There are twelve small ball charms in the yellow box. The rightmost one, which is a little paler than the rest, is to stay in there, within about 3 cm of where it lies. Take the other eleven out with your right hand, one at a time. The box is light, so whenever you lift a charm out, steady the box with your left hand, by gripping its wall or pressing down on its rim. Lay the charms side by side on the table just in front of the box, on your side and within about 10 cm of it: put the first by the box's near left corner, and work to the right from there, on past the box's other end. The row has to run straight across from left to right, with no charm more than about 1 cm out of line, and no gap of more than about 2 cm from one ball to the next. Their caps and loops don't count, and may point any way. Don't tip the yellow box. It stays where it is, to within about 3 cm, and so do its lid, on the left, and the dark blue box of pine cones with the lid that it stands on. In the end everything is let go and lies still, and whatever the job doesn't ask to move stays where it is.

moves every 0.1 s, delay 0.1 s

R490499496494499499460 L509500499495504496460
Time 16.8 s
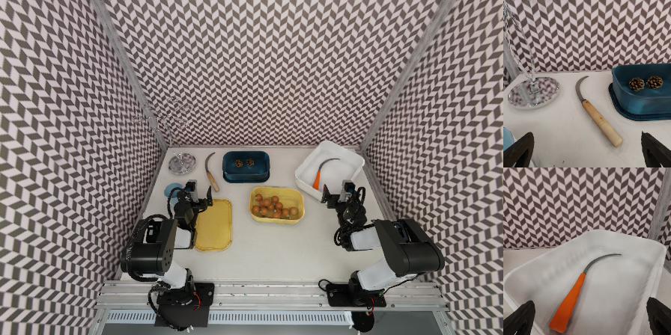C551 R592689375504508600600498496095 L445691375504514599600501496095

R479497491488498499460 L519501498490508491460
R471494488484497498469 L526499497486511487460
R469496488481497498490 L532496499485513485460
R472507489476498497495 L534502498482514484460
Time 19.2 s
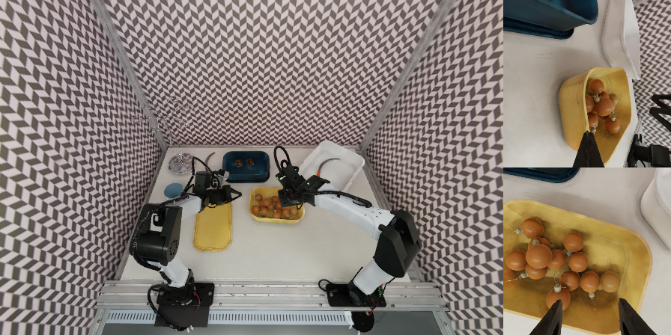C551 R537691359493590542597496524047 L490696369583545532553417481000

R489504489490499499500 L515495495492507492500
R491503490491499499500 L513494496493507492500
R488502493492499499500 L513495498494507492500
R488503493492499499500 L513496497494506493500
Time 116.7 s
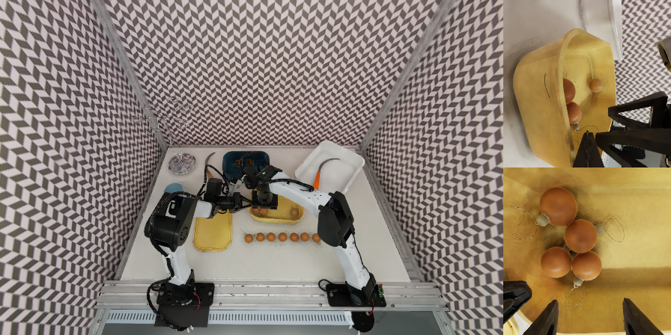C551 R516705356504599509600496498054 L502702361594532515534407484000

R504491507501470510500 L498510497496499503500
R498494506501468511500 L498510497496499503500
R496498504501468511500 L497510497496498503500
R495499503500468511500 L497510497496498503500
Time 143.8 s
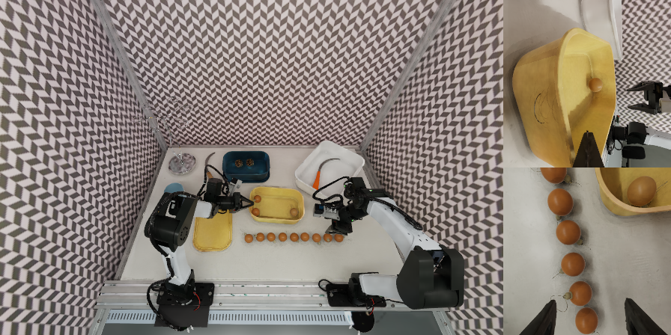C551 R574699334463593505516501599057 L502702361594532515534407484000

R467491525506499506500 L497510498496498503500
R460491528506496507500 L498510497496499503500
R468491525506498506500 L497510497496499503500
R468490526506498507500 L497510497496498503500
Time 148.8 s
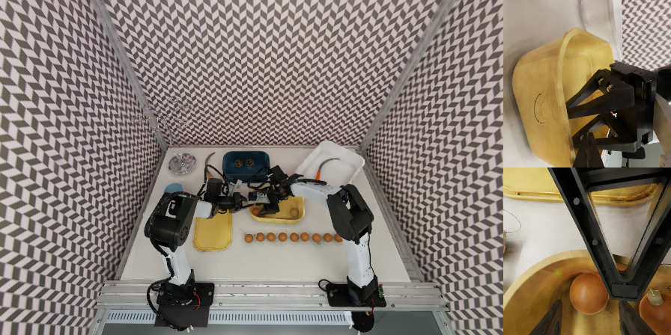C551 R508715358439579490482499598047 L502702361594532515534407484000

R493508496 L497510497496498503500
R493509495 L497510497496499503500
R493509496 L497510497496498503500
R496508496 L497510497496499503500
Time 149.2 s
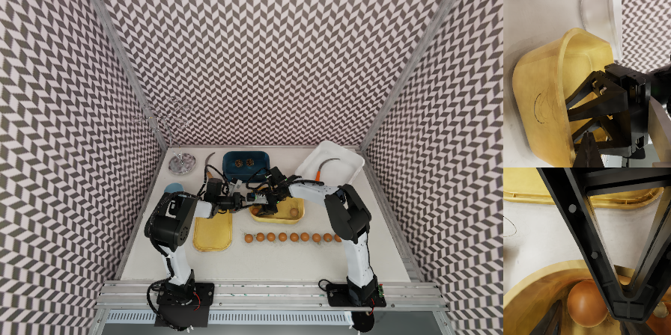C551 R506717358439579490482499598047 L502702361594532515534407484000

R498506497 L497510497496499503500
R499504497 L497510497496498503500
R500504497 L498510497496499503500
R500504497 L497510497496498503500
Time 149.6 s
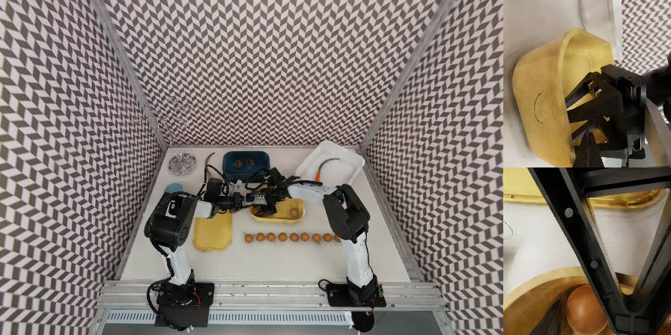C551 R505717358439578490482499598047 L502702361594532515534407484000

R500504496 L497510498496498503500
R500504496 L497510497496498503500
R500504497 L497510497496499503500
R501503499 L497510497496499503500
R502503499 L497510497496498503500
R502502499 L497510497496498503500
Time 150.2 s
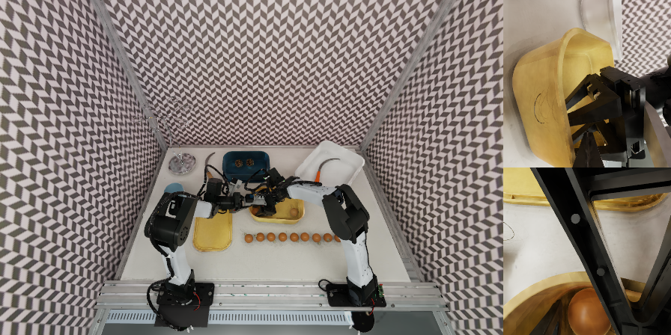C551 R504718357439579489482499598047 L502702361594532515534407484000

R501502499 L497510497496498503500
R501501499 L497510497496499503500
R501501499 L497510497496499503500
R501501499 L497510498496498503500
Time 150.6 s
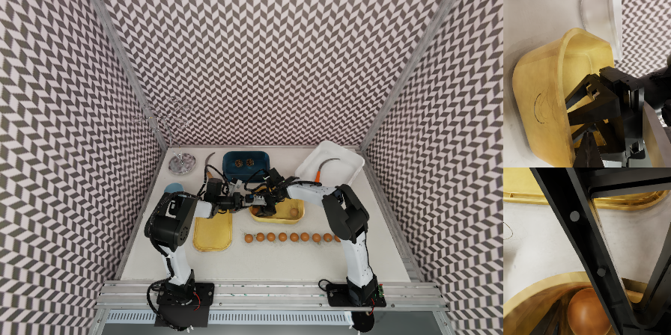C551 R504718357440579490482499598047 L502702361594532515534407484000

R501501499 L498510497496499503500
L497510497496498503500
L497510497496498503500
L497510497496498503500
R501501499500500500495 L497510498496498503500
R501500499500500500495 L497510497496499503500
R500500500500500500491 L497510497496499503500
R499498501500501501491 L497510497496498503500
R499498502501500501491 L497510497496498503500
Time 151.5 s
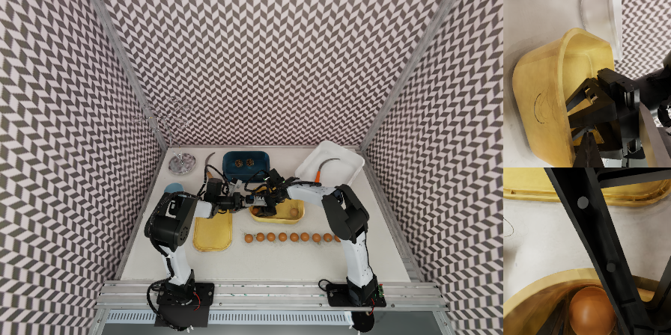C551 R505719357440579489482500598038 L502702361594532515534407484000

R499498502501500501491 L497510498496498503500
R499498501501500501491 L497510497496498503500
R499498501501500501495 L497510498496499503500
R500498501501500501495 L497510497496499503500
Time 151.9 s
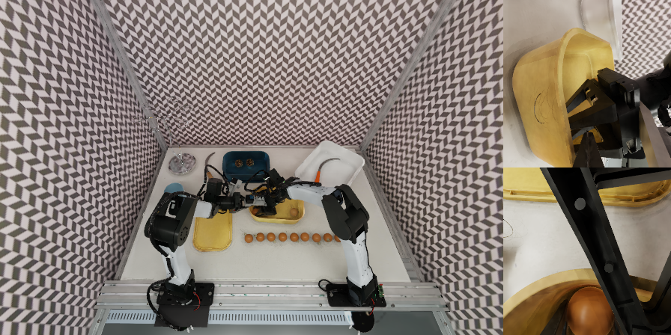C551 R505719357440579489482500598035 L502702361594532515534407484000

R509486502500500500495 L497510497496499503500
R519475504500500500506 L497510498496498503500
R534458505500502499500 L497510497496499503500
R545441507501504498500 L497510497496498503500
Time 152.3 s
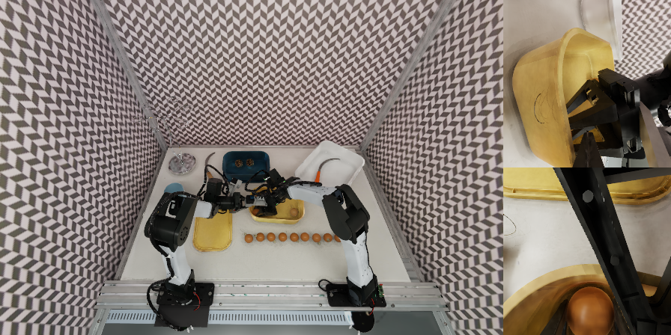C551 R507718356441580488482501598035 L502702361594532515534407484000

R555433505502505498500 L497510497496498503500
R560436499502504497500 L497510497496499503500
R557454492501503496500 L497510497496499503500
R554470486499502495500 L497510497496498503500
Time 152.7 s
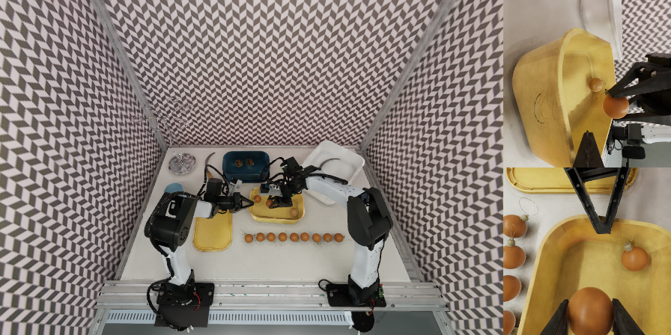C551 R522701359441581494489499599035 L502702361594532515534407484000

R551482482498502495500 L497510497496498503500
R539490483498501496500 L497510497496499503500
R538492482499501496500 L497510497496499503500
R540492483500501497500 L497510497496498503500
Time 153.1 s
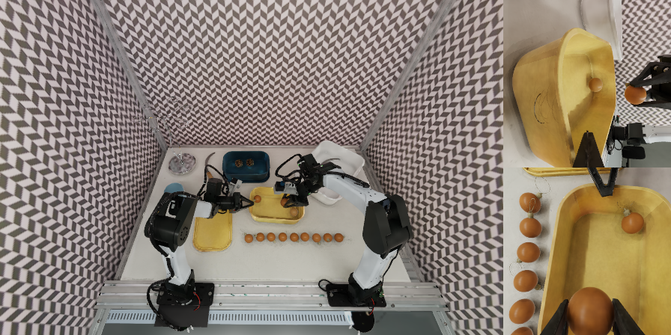C551 R535696357444582495493501600035 L502702361594532515534407484000

R546492480500501496500 L497510497496498503500
R539492485501501497500 L497510498496498503500
R537493484501501497500 L497510497496499503500
R539495482501501497500 L497510497496499503500
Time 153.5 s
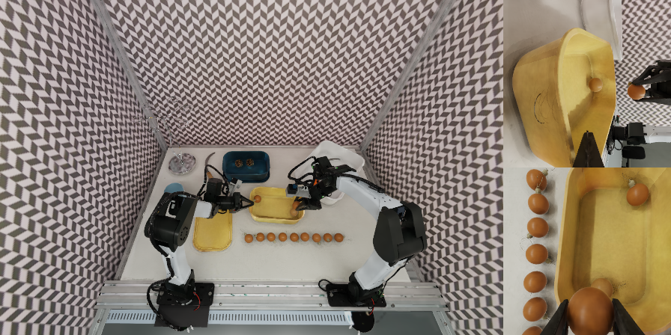C551 R548695353446584497497501600035 L502702361594532515534407484000

R544495479500501497500 L497510497496498503500
R537494482501501497500 L497510497496498503500
R536494482501500497500 L497510497496499503500
R538496479500500497500 L497510498496498503500
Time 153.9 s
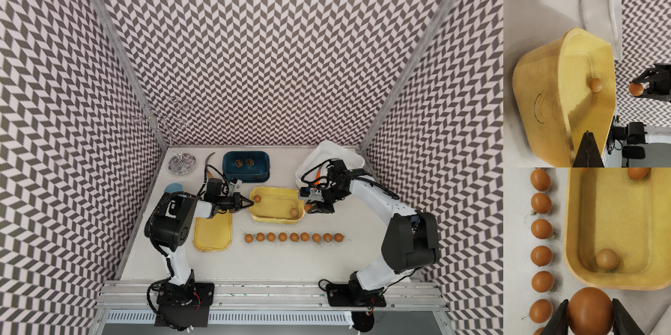C551 R560694349448585500501500600035 L502702361594532515534407484000

R543496476499500497500 L497510498496498503500
R537496480499500497500 L497510497496499503500
R535496478499499497500 L498510497496499503500
R537496477499500497500 L497510497496498503500
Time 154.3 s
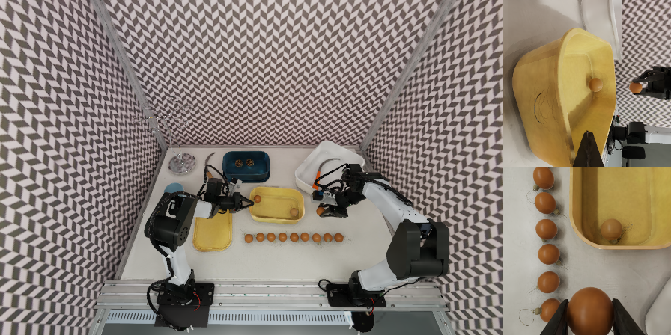C551 R572694346450586503504499600035 L502702361594532515534407484000

R542497473499500497500 L497510498496498503500
R534496477499500497500 L497510497496498503500
R532496476498499497500 L497510498496498503500
R533496475498498497500 L497510498496498503500
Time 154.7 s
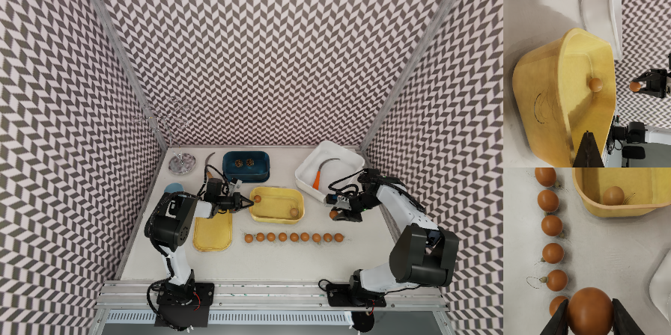C551 R584694342452588505508498600035 L502702361594532515534407484000

R540496472497500497500 L497510497496499503500
R532496474497499498500 L497510497496499503500
R529499473497498498500 L497510497496498503500
R531502473498498498500 L497510497496498503500
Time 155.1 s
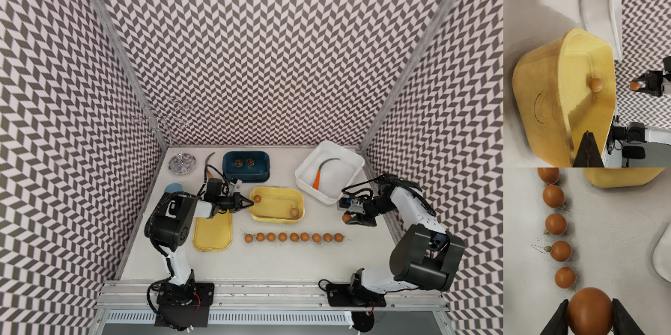C551 R596694338455589507512498599035 L502702361594532515534407484000

R536504471497499498500 L497510497496499503500
R528503474497499498500 L497510497496499503500
R516515478497498499500 L497510498496498503500
R507529480496498499500 L497510497496499503500
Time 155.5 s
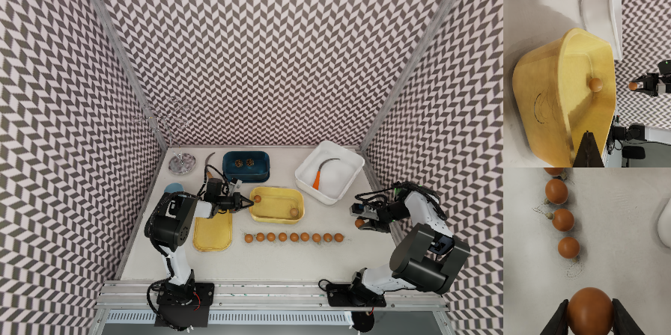C551 R607696333459591510515496599035 L502702361594532515534407484000

R506539481496500499500 L497510497496499503500
R508527489 L497510498496498503500
R504524496500501497500 L497510497496498503500
R499521500 L497510497496499503500
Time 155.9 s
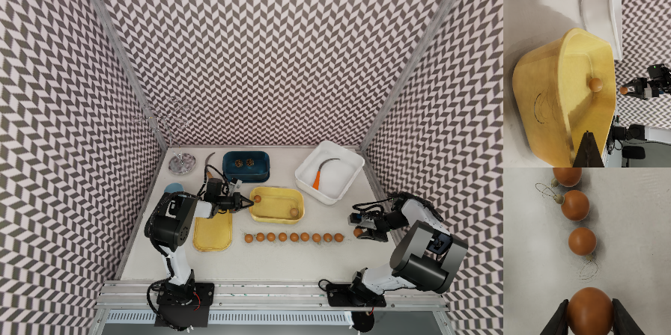C551 R608706328459591507515499599035 L502702361594532515534407484000

R494523498499501498500 L497510497496499503500
R493519499 L497510498496498503500
R495513500 L497510497496498503500
R496511498 L497510497496499503500
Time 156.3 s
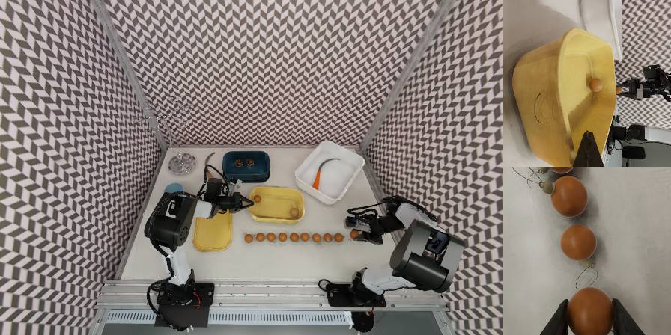C551 R607713329461592508515497599035 L502702361594532515534407484000

R496510497498502500500 L497510497496499503500
R494510496497501501500 L497510497496499503500
R494509496497501501500 L497510497496498503500
R494508496497501501500 L497510498496498503500
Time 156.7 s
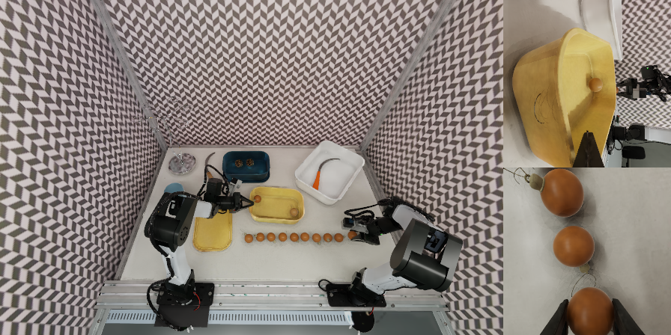C551 R606716330462592510516496599035 L502702361594532515534407484000

R494508496497501501500 L497510497496499503500
R494507495497501501500 L497510497496499503500
R496504495497501501500 L497510497496499503500
R496502494497501501500 L497510497496498503500
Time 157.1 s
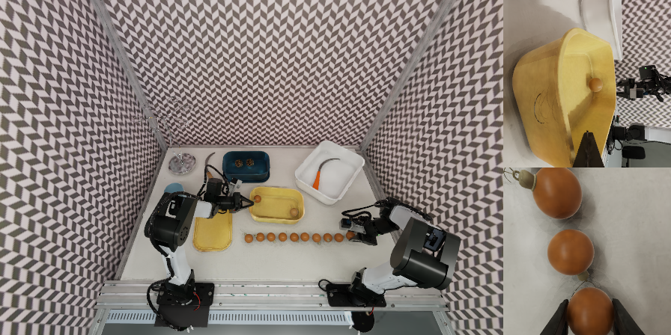C551 R605719330462592510516496599035 L502702361594532515534407484000

R497500494496500502500 L498510497496499503500
R496500494496500502500 L497510497496499503500
R496500494496500502500 L497510498496498503500
R497499494497500502500 L497510497496498503500
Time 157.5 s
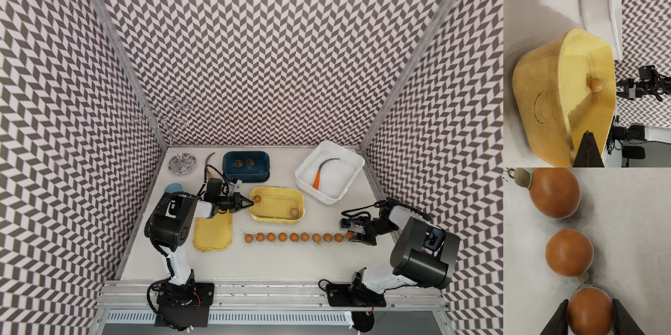C551 R605719330463592510517496599035 L502702361594532515534407484000

R497499494497500501500 L497510497496499503500
R497499495497500501500 L497510497496499503500
R498499496 L497510498496498503500
R499499497 L497510498496498503500
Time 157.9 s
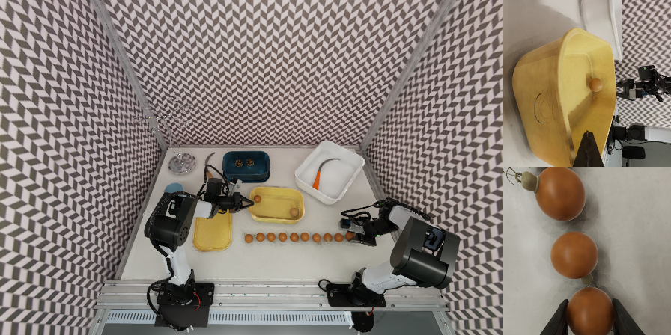C551 R604719329462592508517498599035 L502702361594532515534407484000

L497510497496499503500
L497510497496498503500
L497510497496499503500
R501500502 L497510497496499503500
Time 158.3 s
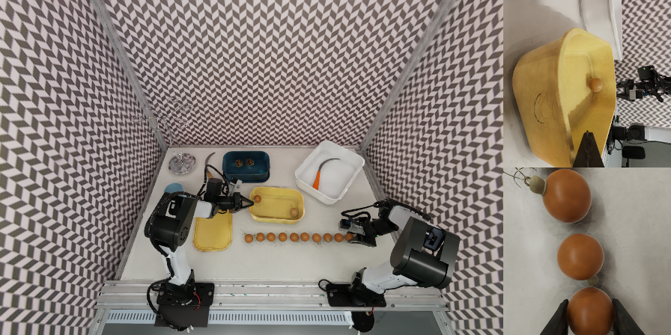C551 R604719328461592507516500599035 L502702361594532515534407484000

L497510497496499503500
L498510497496499503500
L497510498496498503500
L497510497496498503500
L497510497496499503500
R501499502501500500523 L497510498496499503500
R501499502501500500523 L497510497496498503500
R504486501501500500515 L497510497496499503500
R506473500 L497510497496499503500
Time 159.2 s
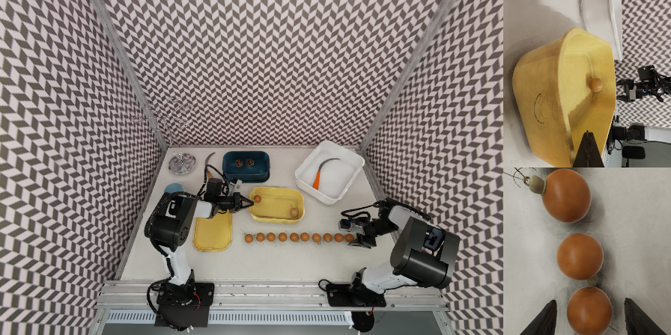C551 R604719328461592507517500599057 L502702361594532515534407484000

R505455500500502501500 L497510498496498503500
R501442498499504502500 L497510498496498503500
R485449500498506504500 L497510497496499503500
R470462501496507505500 L497510497496499503500
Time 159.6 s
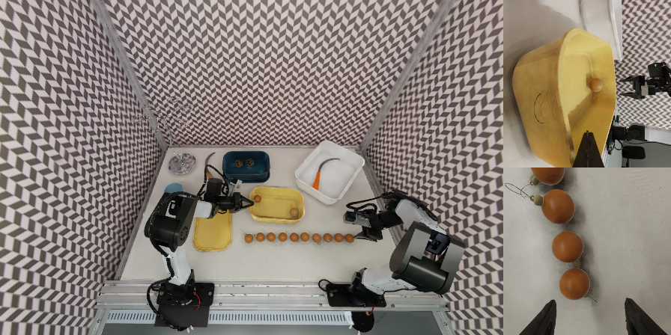C551 R606706332463592510518496598057 L502702361594532515534407484000

R459475502495508507500 L497510498496498503500
R455484508496508507500 L497510498496498503500
R457488514498511506500 L497510498496499503500
R457491518500511506500 L497510497496499503500
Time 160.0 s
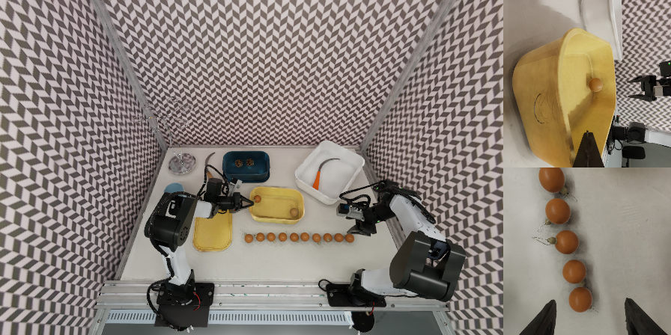C551 R595699334461592507520501598057 L502702361594532515534407484000

R457492522501512505500 L497510497496498503500
R458493525502512505500 L497510498496498503500
R458494526502513505500 L497510497496499503500
R458494528503513505500 L497510497496499503500
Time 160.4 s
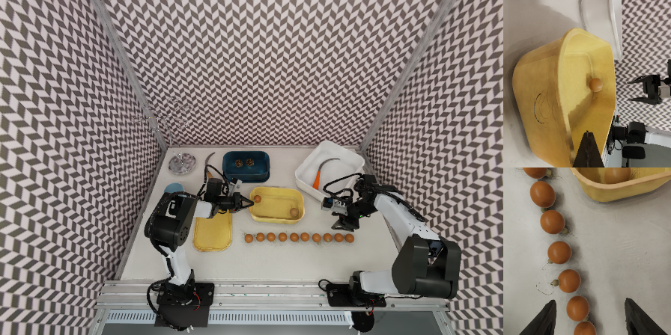C551 R581699338459591507526504596057 L502702361594532515534407484000

R458494530503513505500 L497510498496498503500
R457495531503512506500 L497510498496498503500
R458495532503512505500 L497510497496498503500
R459495532503512505500 L497510497496499503500
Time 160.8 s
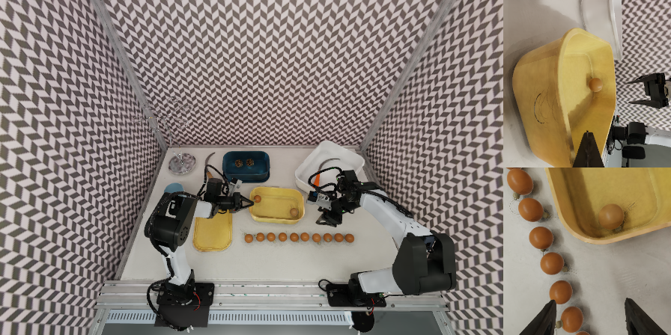C551 R567698343457590509533507594057 L502702361594532515534407484000

R459494532503511504500 L497510497496499503500
R459495533504511504500 L497510498496498503500
R459495533504511504500 L497510497496499503500
R459495533504511504500 L497510497496499503500
